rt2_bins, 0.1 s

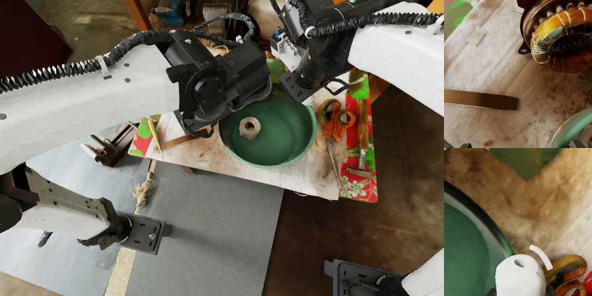R 394 -75 447, 33 3 -94, 66 -72 21, 31. L 292 138 465, 40 31 -87, 62 -78 1, 67. Camera 56 -1 877, 34 17 -92, 20 -97 -10

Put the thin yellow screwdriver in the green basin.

0 122 134 125 126 126 133 255 125 139 125 127 130 128 74
